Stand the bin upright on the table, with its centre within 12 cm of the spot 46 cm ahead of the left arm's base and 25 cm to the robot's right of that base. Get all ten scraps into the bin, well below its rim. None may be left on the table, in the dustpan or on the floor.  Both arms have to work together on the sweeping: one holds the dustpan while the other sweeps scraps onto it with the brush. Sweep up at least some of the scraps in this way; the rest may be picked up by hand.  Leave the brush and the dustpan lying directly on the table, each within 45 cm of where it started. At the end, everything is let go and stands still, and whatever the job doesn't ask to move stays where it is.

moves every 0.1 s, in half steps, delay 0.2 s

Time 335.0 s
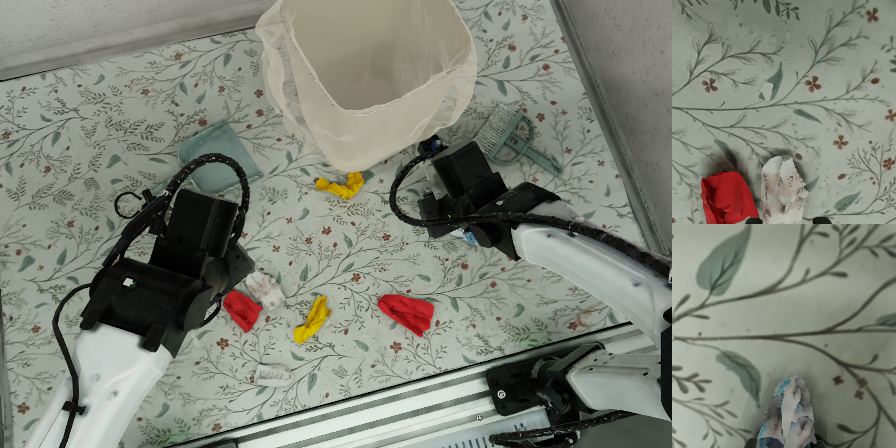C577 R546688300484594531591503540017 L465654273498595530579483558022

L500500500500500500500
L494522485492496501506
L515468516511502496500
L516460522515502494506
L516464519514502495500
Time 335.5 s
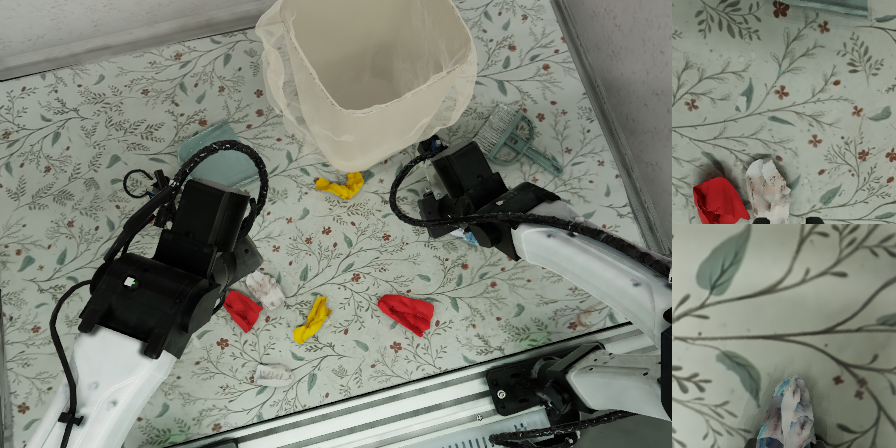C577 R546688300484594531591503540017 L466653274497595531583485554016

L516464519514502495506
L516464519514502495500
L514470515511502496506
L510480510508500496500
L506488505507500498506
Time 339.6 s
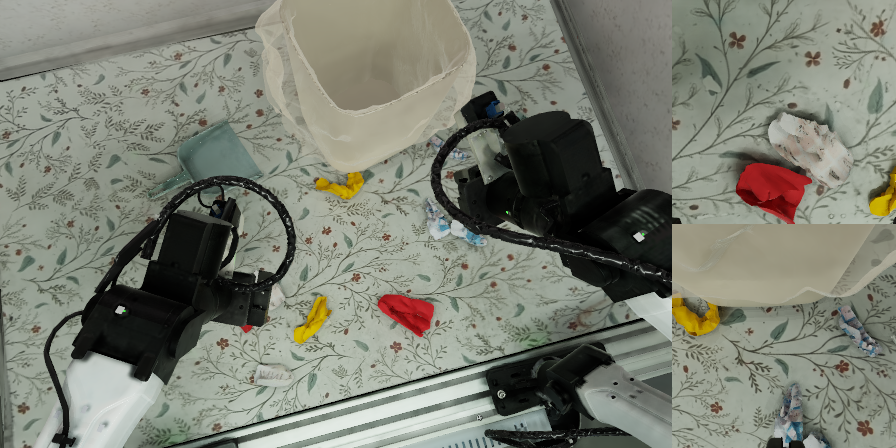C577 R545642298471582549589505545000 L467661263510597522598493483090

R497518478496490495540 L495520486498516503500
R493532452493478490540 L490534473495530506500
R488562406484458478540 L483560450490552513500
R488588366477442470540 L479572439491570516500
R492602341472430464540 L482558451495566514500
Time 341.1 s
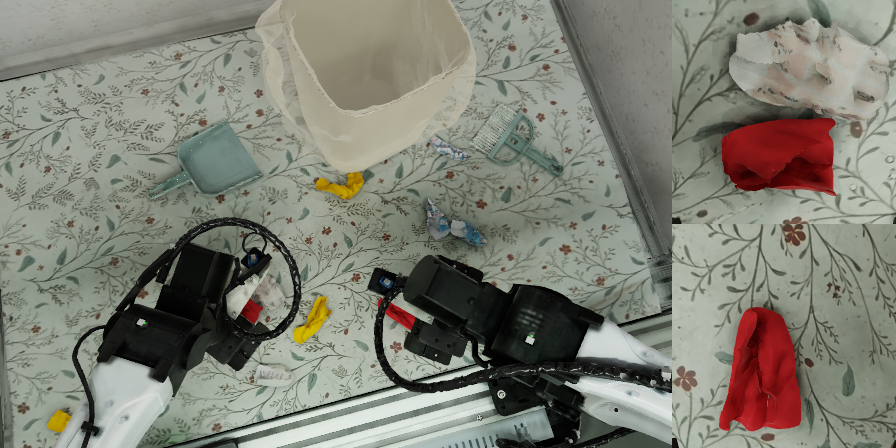C577 R536668256478597512537498593087 L463675251506599509581500441090

R527520478488496489500
R524516481490496490500
R518512486493498492500
R510506493
R505502496
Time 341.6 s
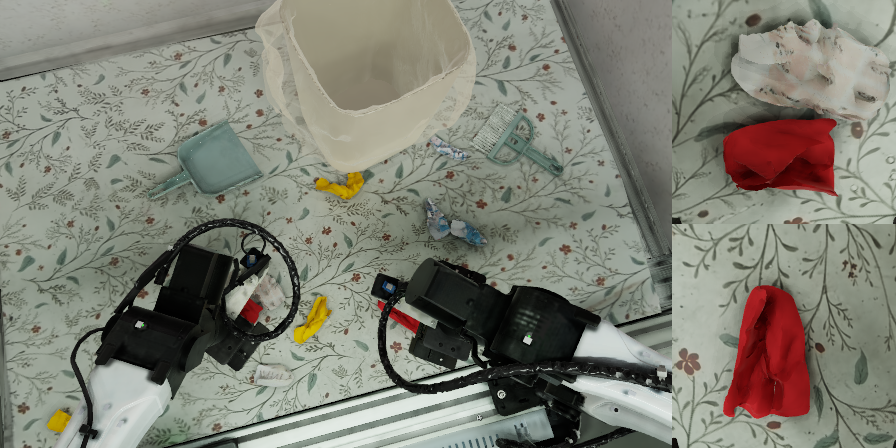C577 R538670254481598508536500593087 L463676251507599510581500441090

hold
hold
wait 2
R496504502 L498500503498478499495
R494506501 L496500505496456499495
R490514503 L491502508494418498494
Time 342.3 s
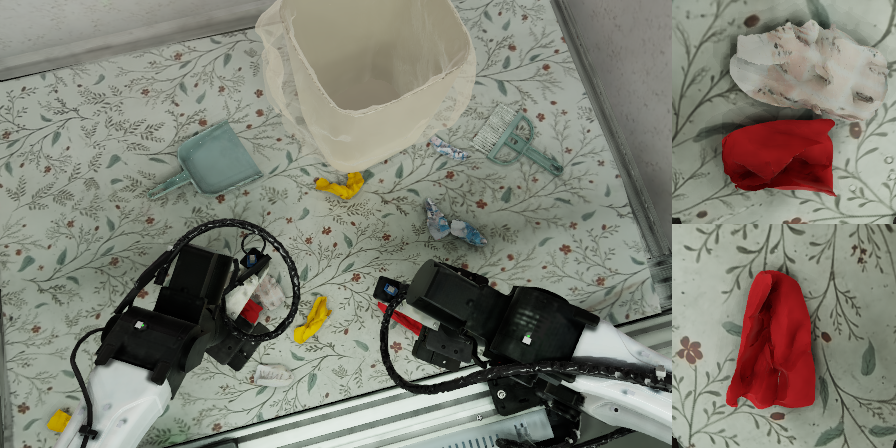C577 R539671253483598506535500594087 L463675251507599510582500442089

R484520505500500497500 L488502513491388498494
R478524506 L485502516490366500494
R474526508 L484500521490356500494
R474522508503500502500 L482498521489350502494
R476524509502502501500 L481498518489348502494
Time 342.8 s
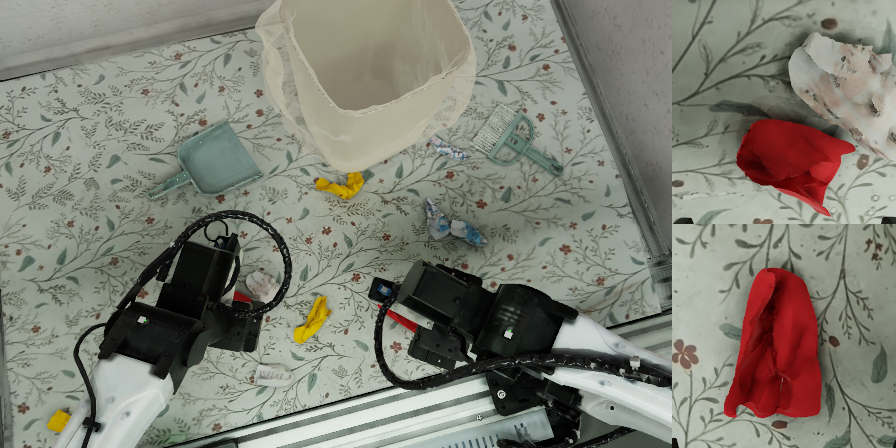C577 R538675253486599504534501594087 L462676252504600509600496500078

R480524507 L479500514488358503494
R484522508 L480502510488368503494
R485520506 L484518505489402504494
R485520506 L486534502491432506494
R488522506 L488548499494460505494
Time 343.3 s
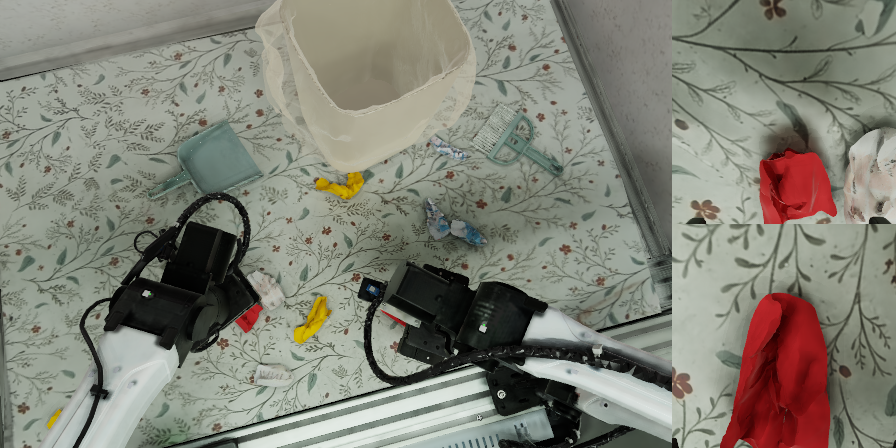C577 R536680253487599503533501594087 L460676256501600505569496572068

R488522506504504501500 L488558499495478506495
R491522506 L491562496495488506500
R490522507 L493562500497492508500
R493520510503504502500 L504544495498494506500
R493518510503504502500 L514530488498496506500
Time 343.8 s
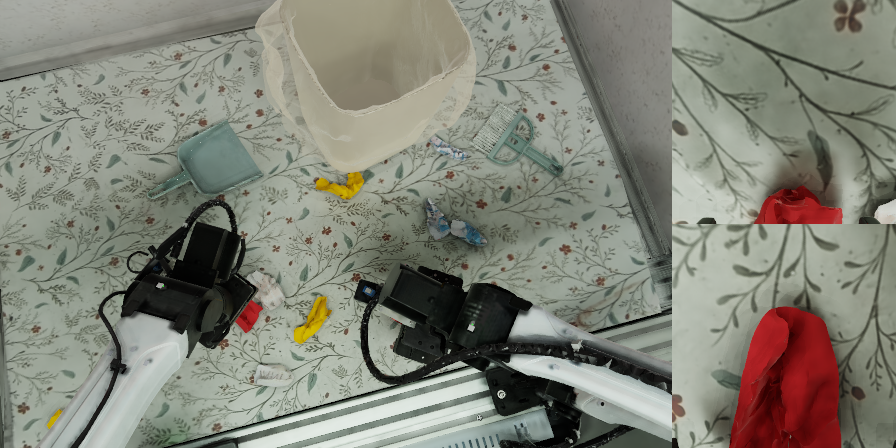C577 R535684253487599503533501594087 L460685255500600502557498582061

R493516510505504504500 L519516484498498506500
R492514507 L523512480497500508500
R494516508 L512510481497498508500
R493520510 L505512484495498506500
R494512508504504501495 L499508484495498504495
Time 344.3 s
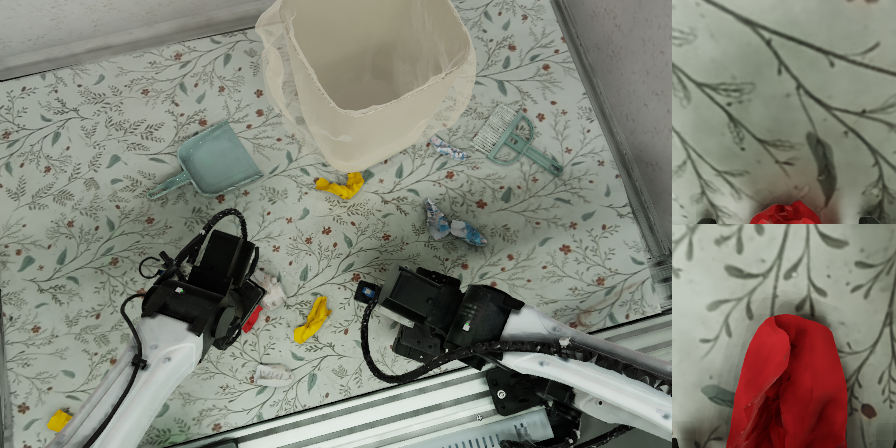C577 R535687253487599503533501594087 L463688255499600504556497583061

R494502508504504501495 L499504484493498502495
R494502508503504500494 L501504486493498502494
R495502506503504500494 L502504487495498504494
R495502506503504500494 L501504488495500504494
R495502504502504501494 L500504487495500504494
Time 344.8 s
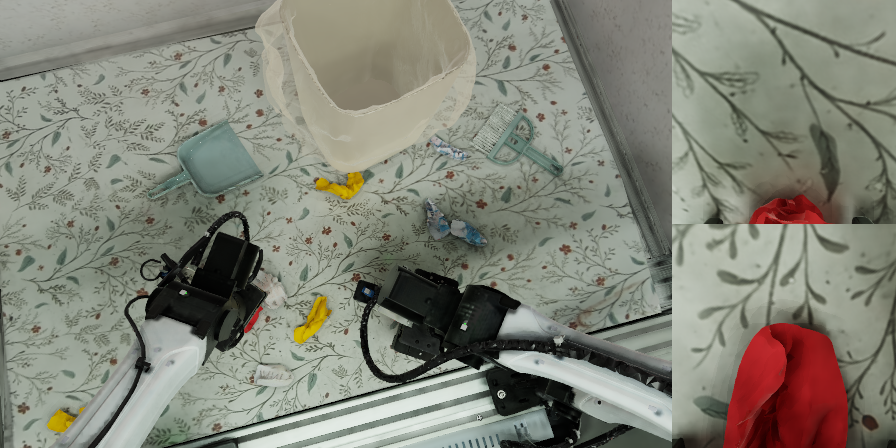C577 R535688253487599504533500594079 L463688254499600504555497583053

R495502504502504501494 L500504487495500504494
R495502504502504501494 L500504487495500504494
R496502502502502501494 L498504489495500504494
R498502503500500500494 L499504492495500504494
R499502502500500500494 L498504493498500503494
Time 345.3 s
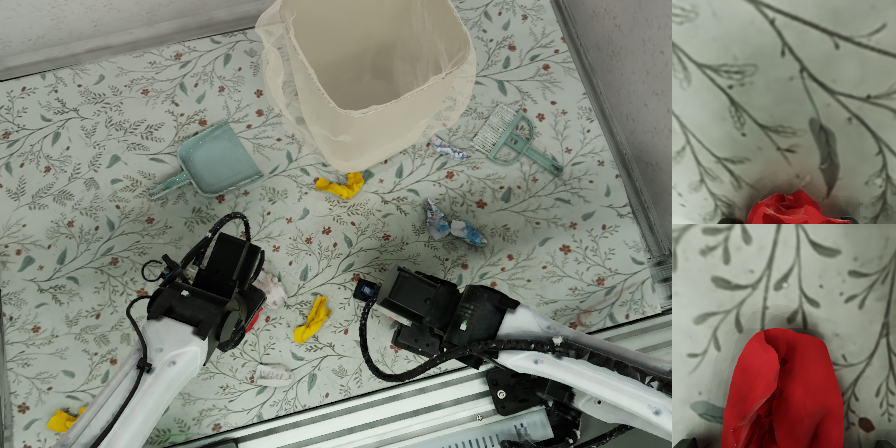C577 R535688253486599505535500594070 L464688254499600504555497584044

R500502503500500500494 L496504495498500503494
R502502501501500498494 L495504496498500503494
R502502501501500498494 L495504496498500503494
R503502500501500498494 L495504496498500503494
R503502500501500498494 L496504499499500502494
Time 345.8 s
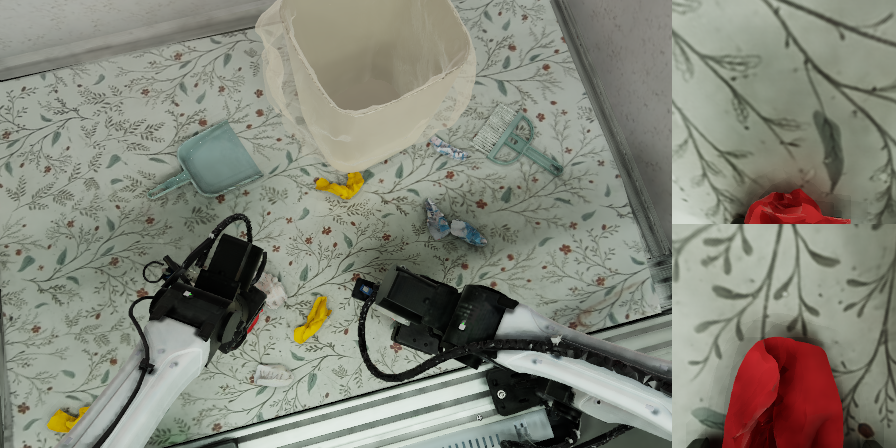C577 R534688254486599505535500594059 L464688253498600503555498584033

R504502501500500497494 L496502499499500502495
R506502499498500499494 L497502500499500502495
R506502499498500499494 L497502500499500502507
R504502498500500497494 L497502500
R507502498500500497494 L498502499
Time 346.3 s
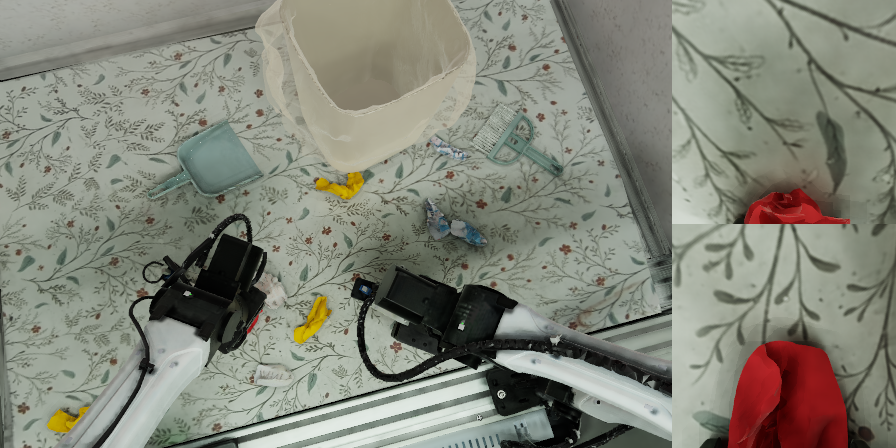C577 R534688254485599505535500594049 L464688253498600503555499584033

R506502499500500497494 L498502499
R506502499500500497494
R507502498500500497494 L497502500
R505502496498500499494 L497502500
R507502498498500499494
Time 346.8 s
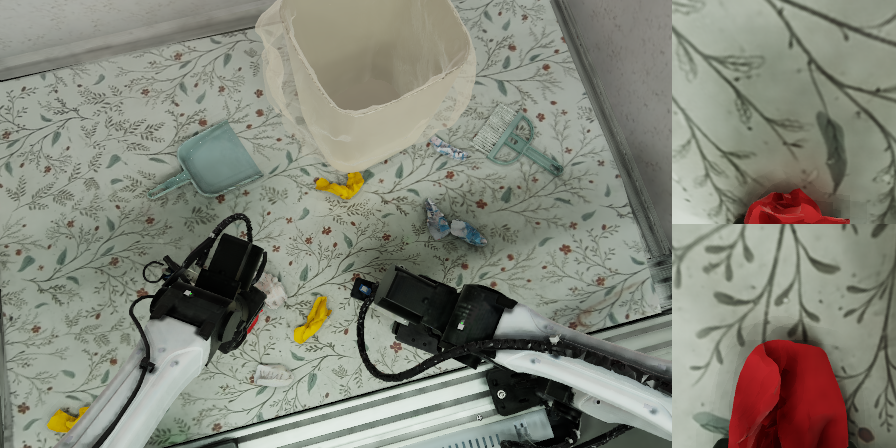C577 R533688254485599505535500594040 L464688253498600503555499584033

R507502498498500499495
R505502496500500497495
R505502496500498497507 L500474500
R507502498 L500444500502502501500
R506502499 L510394523512512501500
R504500498 L526348552527522498500
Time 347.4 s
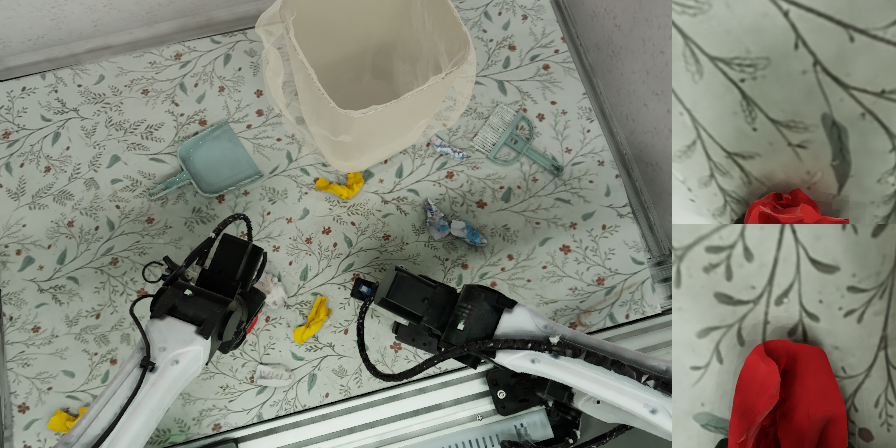C577 R533688254485599505535500594039 L463688252497600501555501584033

L541322578544536498500
L549322584552548501500
L550332583552552507500
L551334586553554510500
L553330593557554511500
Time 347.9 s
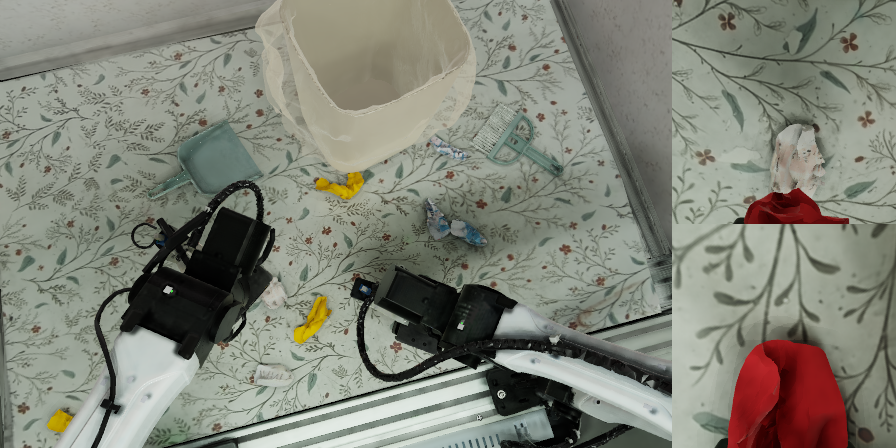C577 R533688254485599505535500594039 L470660266496598522570487570033

L554328598560556510500
L555334599560556513500
L557336603560556513500
L564330608563556513500
L570318613570558510500
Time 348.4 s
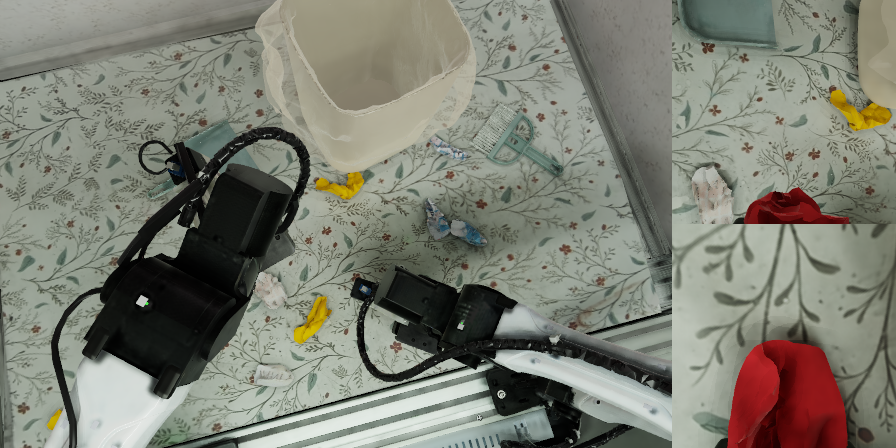C577 R533688254485599505535500594039 L479633283501586551589476538032

L577314618576560509500
L584314618578562509500
L595328629583564510500
L605340637586566509500
L615372644586566512500
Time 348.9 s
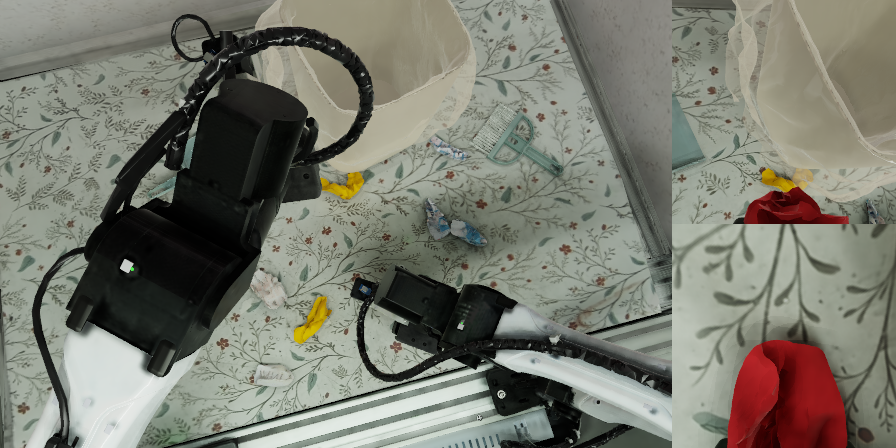C577 R533688254485599505535500594039 L491610305515567573598479499032

L617388648589564512500
L595422627574550508500
L576442602559540505500
L553456575543526500500
L543460562534520495500
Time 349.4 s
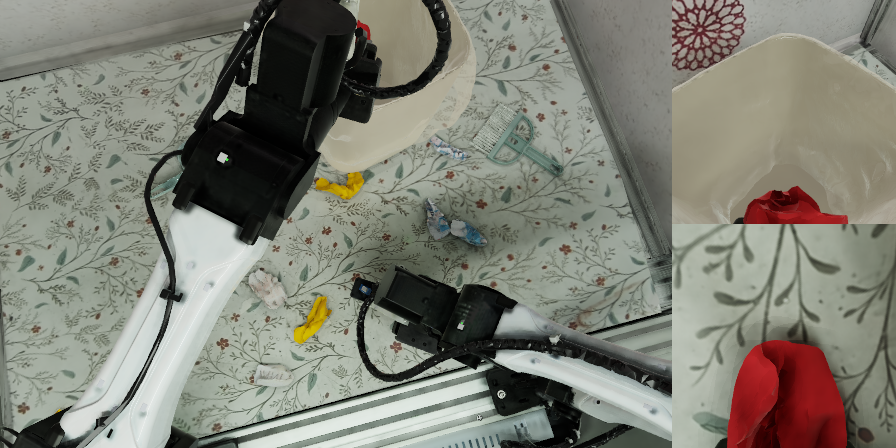C577 R533688254485599505535500594039 L510615330532551580593496465032

L533456550529514492500
L527452540526512489500
R502470501 L518430529527510488500
R502440501500502500500 L514410521528508486500
R492386524507508510500 L512412514527508488540
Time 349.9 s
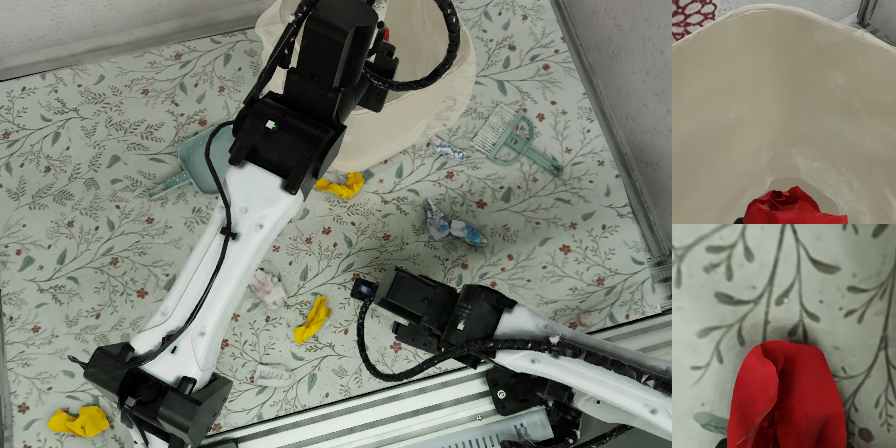C577 R534688253486599505534500594039 L515626338535552578591500460032

R470338553516512525500 L509412512525508486540
R459314584526520535500 L498394489528508486522
R467316598530524537500 L490372470532508484500
R478326599530528533500 L460352427527502480510
R481326601532528534500 L434326395525496476510
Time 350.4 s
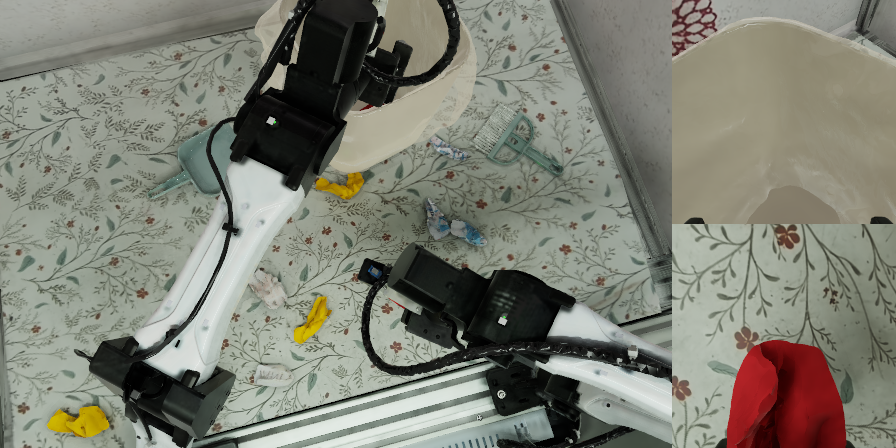C577 R533663262479597512542498590039 L514626339535551579591500459071

R475320606535528536500 L400340380513480470506
R473316612536528539500 L380364380502468464500
R472318617536528542500 L371422383487460460500
R470324620536526542500 L369478384475456464500
R469328624538526543500 L373516382466454465500
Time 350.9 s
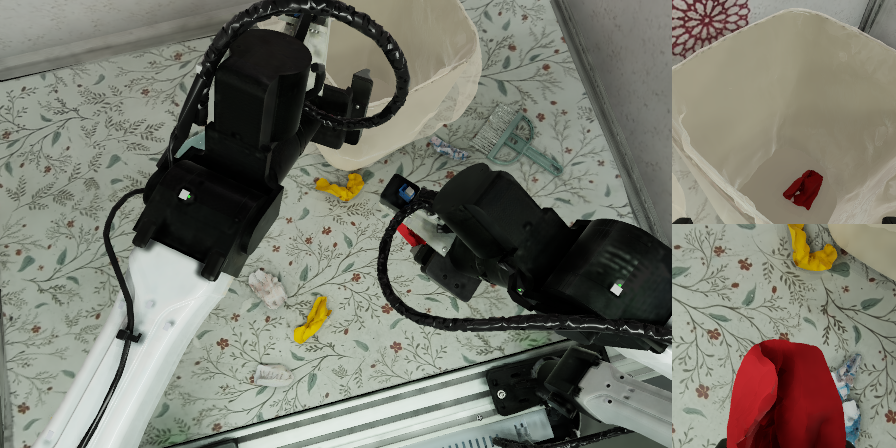C577 R532636278469590531558492581039 L498611318532551580594491468081

R468324629538526546500 L377528380466454465500
R466332642541528548500 L381532378468452463500
R463340652541528551500 L384534378469452464500
R454370671539528552500 L391540378469452464500
R445388686539528552500 L396550379468454466500
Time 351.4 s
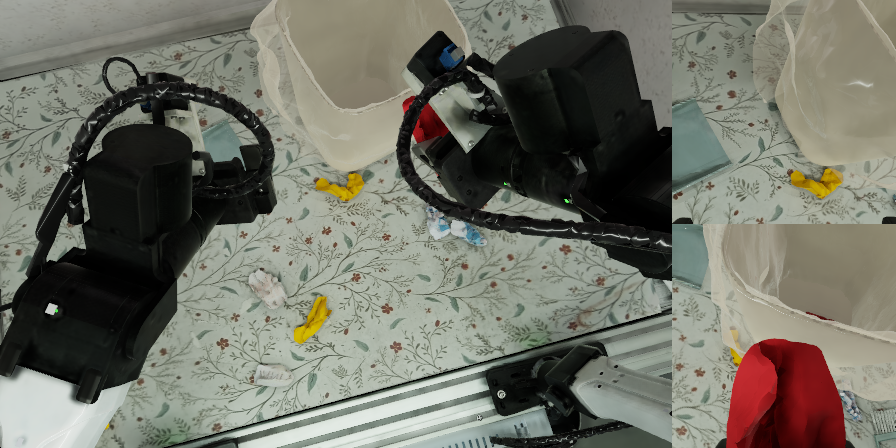C577 R529609304461575553574491567039 L468622292514570570595471509081

R440434665532522544500 L403560377465454466500
R441466638525516536500 L408566376466454469500
R445492603518510529500 L415568373467454470500
R447500587516506525500 L419572371466454472500
R455490574516504522500 L422574371466450475500
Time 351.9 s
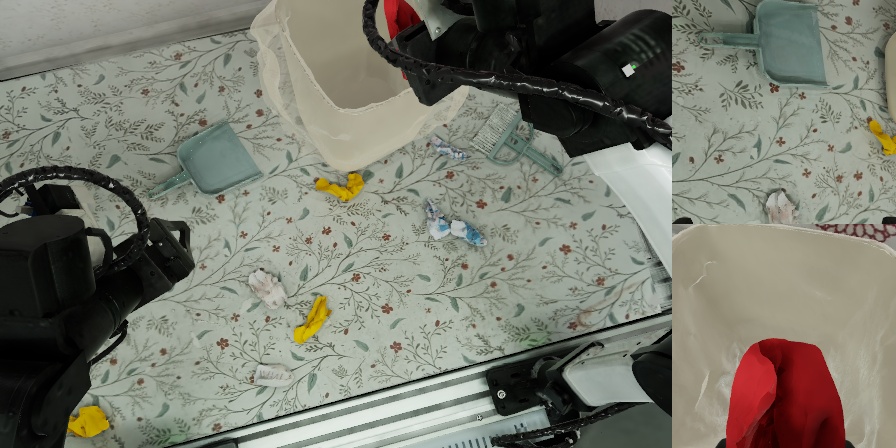C577 R522614331462571560582496556039 L444637267504585552580466550081

R459486564517504520500 L425578371467448478500
R467466550519502522500 L427582370467446480500
R473444542523502522500 L426584372467444480500
R478432536523502522540 L428584373468442483500
R479432534523502522540 L427586375467440488500
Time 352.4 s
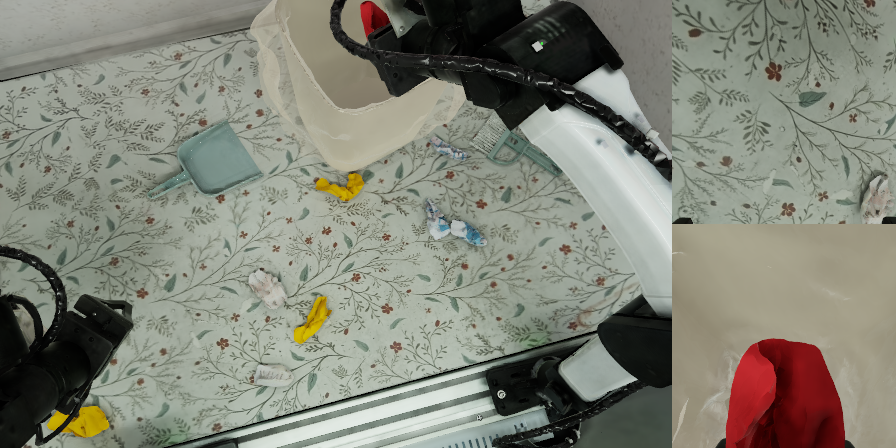C577 R518624336464574557583497556039 L424655240499596528547476585081

R492410514525502524522 L435582376469444492500
R505388494528502526500 L437580377468446493500
R514362435533488520495 L452562404475460496500
R519336382535474514495 L460546430483472500500
R497356335535444496494 L475524466492488504500
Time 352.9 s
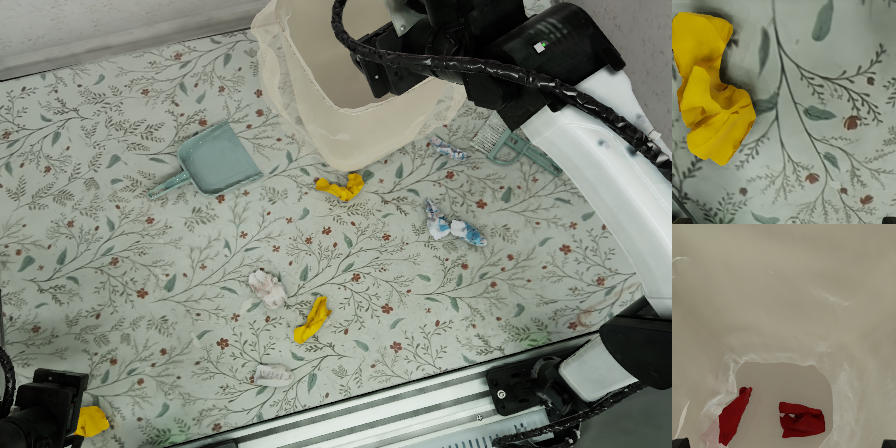C577 R520622334463573558583498556076 L411672214503600503503497600081

R470400307530420480494 L485510486498496506500
R449486299520402460494 L494504498
R445548311515396446494
R446596332510394440494
R447610347509392442500
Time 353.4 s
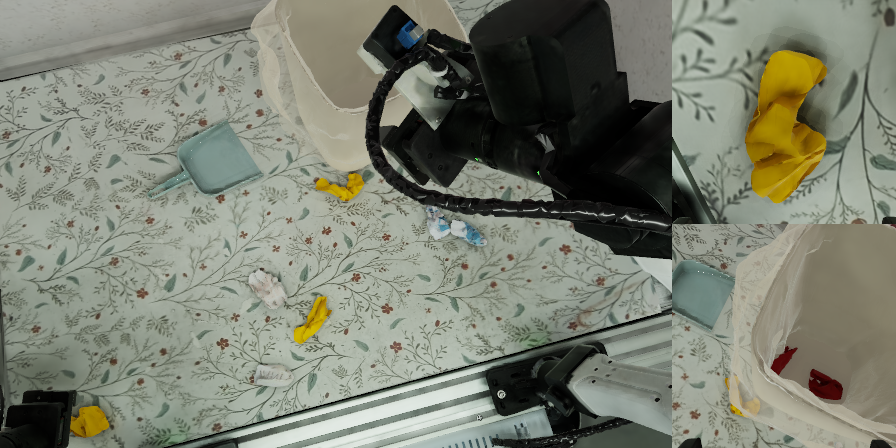C577 R516611297450574544547480586066 L408675211502600499497501600081

R446620369509394449500
R440634387506394452500
R433656402502396451500
R430664410499398454500
R432660414498400459500
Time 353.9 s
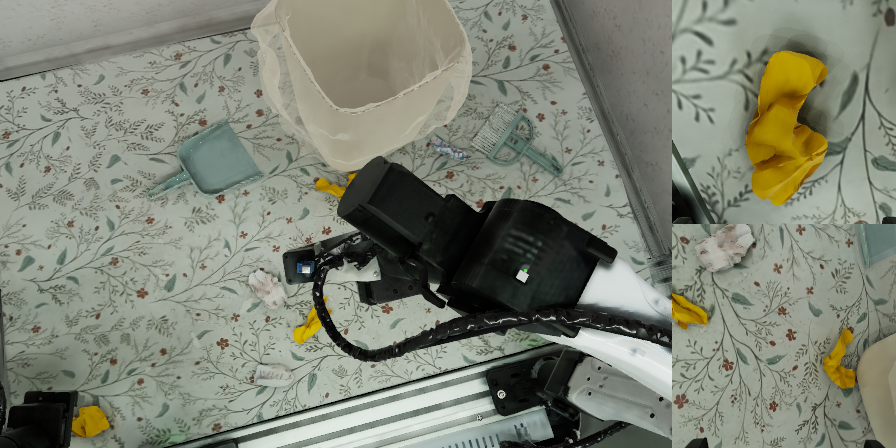C577 R507641269468594511471479594062 L408675210501600500498500600081

R435654416499402464500
R441620435500418477500
R450590453501434486500
R460540480501458498500
R466504499504476508500
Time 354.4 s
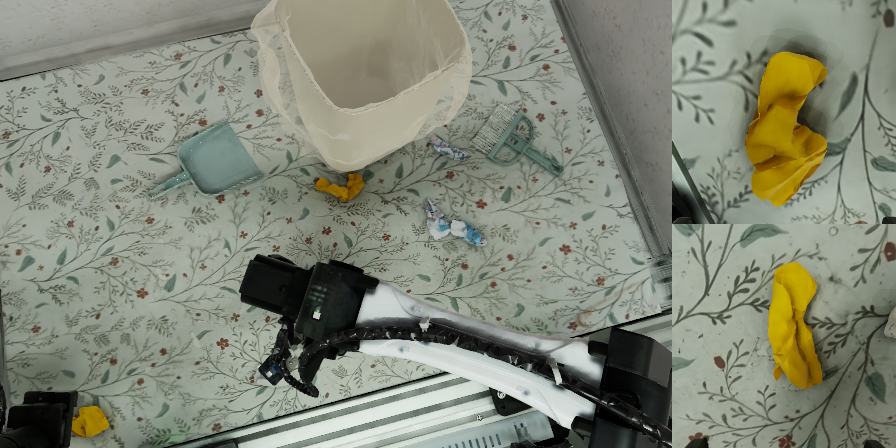C577 R499674251499600495421502562062 L408675210500600500498500600081

R470486507504488511500
R475484506504494511500
R478486506503496510500
R479488504503496510500
R481488506504498508500
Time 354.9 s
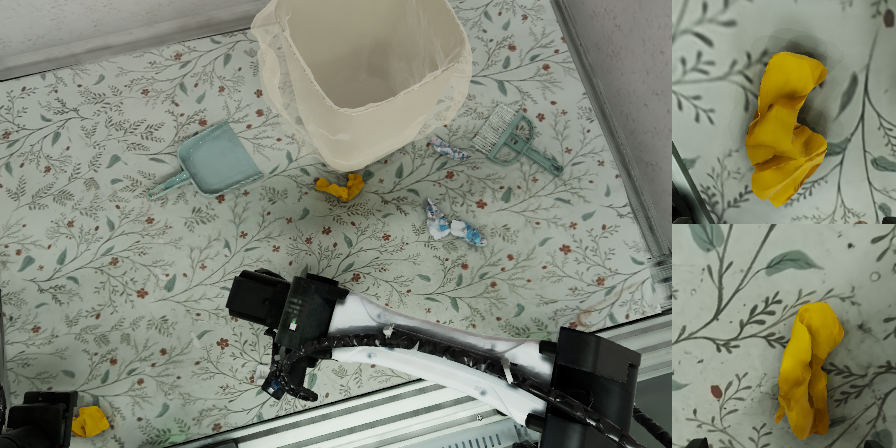C577 R497676250500600495416503554062 L408675210500600500498500600081

R485490504502500507500
R493494502
hold
hold
hold
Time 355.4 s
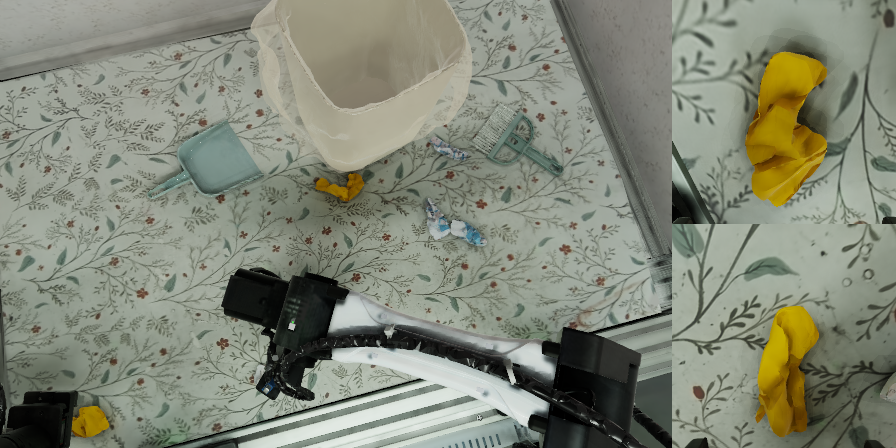C577 R495675251496600496416499554062 L408675210500600500498500600081

hold
R496518495500506500500 L487516500500508500500
R492538491498512499500 L473532502500516500500
R493556492498514499500 L472548504500516500500
R496570492497514498500 L472556507500516500500
R499576494498510496500 L480552507502512504500
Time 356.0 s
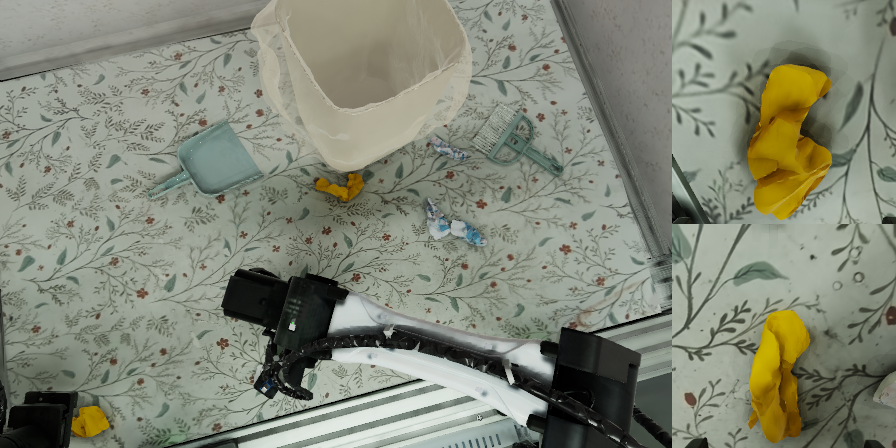C577 R494676251494600497417497556062 L406679210502600499501501600081

R498572496498508496500 L481548508504508505500
R497558498 L484538508504506505500
R497548498 L486530509
R500530497500504497495 L487516508502502504495
R504518495498504496495 L491506506500502503495
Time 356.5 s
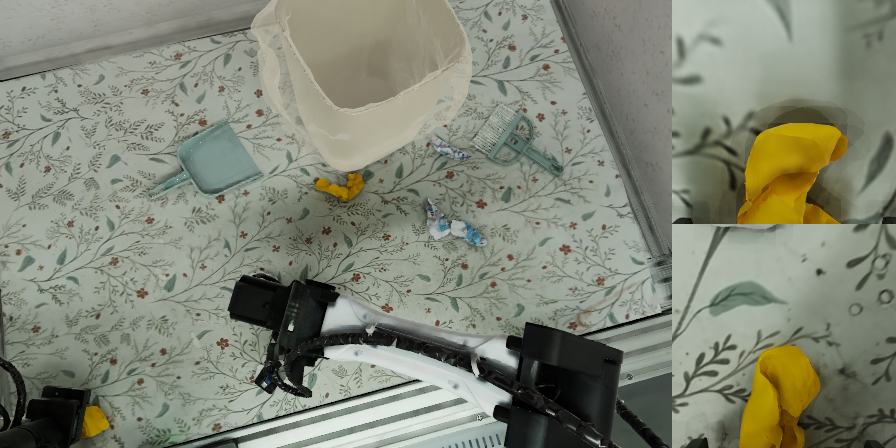C577 R493686250494600497419497558062 L405688210502600499506501600081

R506516495498502496494 L494502505502500501494
R508516496498502496494 L496502502500500500494
R508516496499502494494 L499502502500500500494
R509516494498502493494 L499502502500500500494
R509516494498502493494 L499502502498500499494
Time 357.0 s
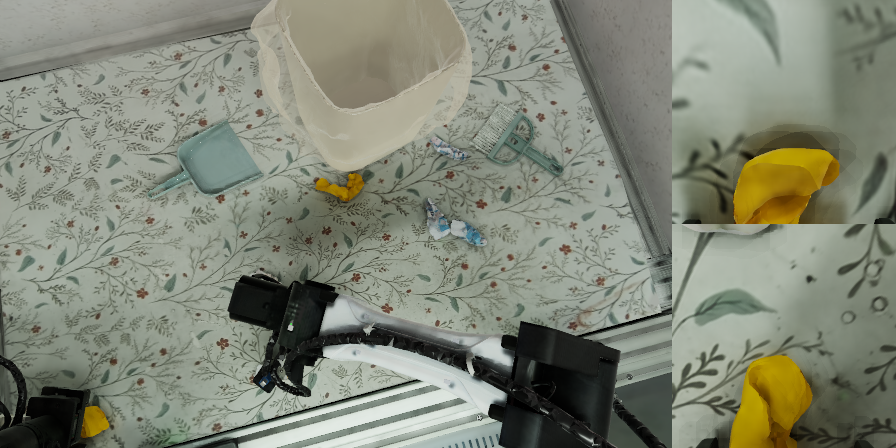C577 R492686250493600497419496558052 L404688210500600500506500600071

R509516494498502493494 L499502502498500499494
R508516496498502493494 L499502502498500499494
R508514496498502496494 L499500502500500500494
R507508498498502496494 L499500502500502500494
R504502498498502499494 L500502500500502500494
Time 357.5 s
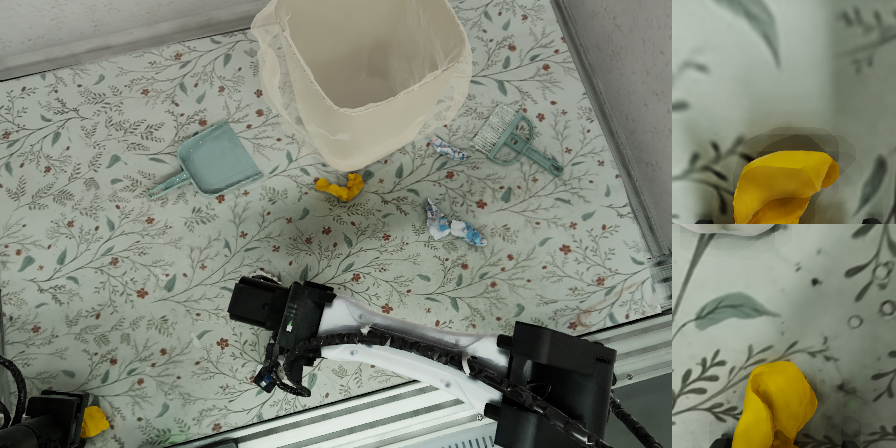C577 R493688250495600497419498559041 L404688211500600500506500600061

R503502500498502499494 L500502500500500500494
R503502500498500499494 L500502500500500500494
R503502500498500499494 L500502500498500499494
R503502500500500500494 L500500500500500500494
R501502498500500500494 L502500501498500499494
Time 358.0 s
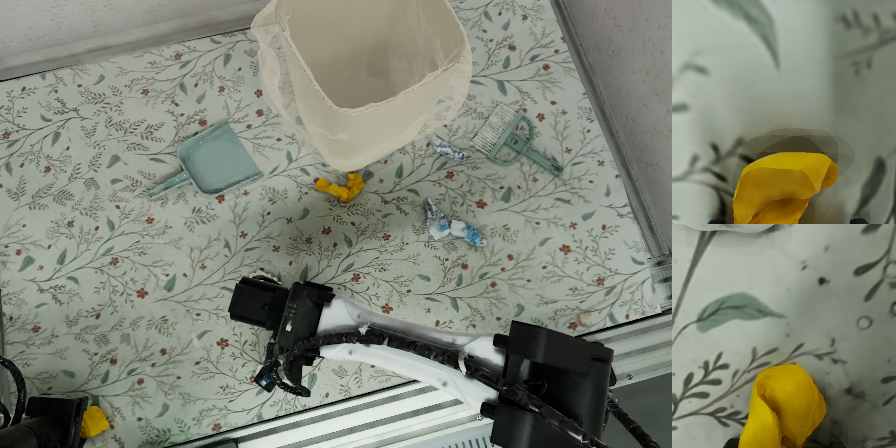C577 R493688250496600496420499559031 L404688211500600500506500600051

R500500500500500500494 L502502501498500499494
R499500502500500500494 L502502501498500499494
R497500500502500501494 L501502498500500500494
R496500502500500503494 L501500498500500500494
R496500502500500503494 L501500498500500500494
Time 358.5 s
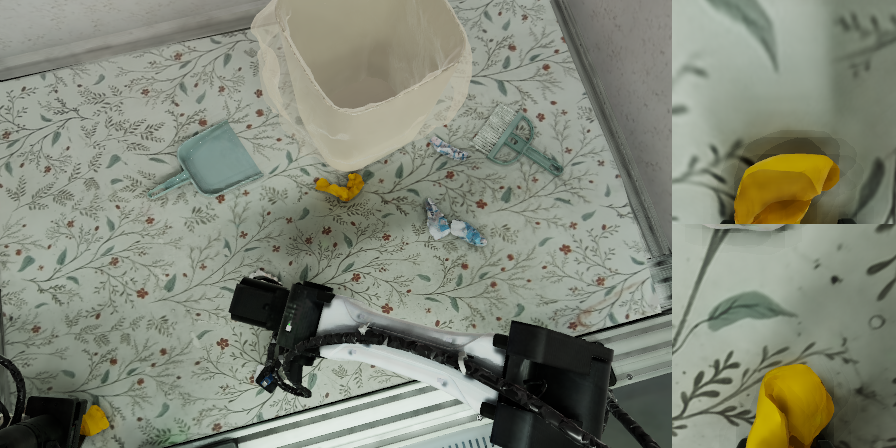C577 R494688249497600496420500559021 L403688211500600500506500600041

R496500502502500501494 L503500500500500500494
R497500500502500501495 L501502498498500499494
R496500502502500501495 L501500498500500500494
R496500502502500501507 L501500498500500500494
L501500498498500499495
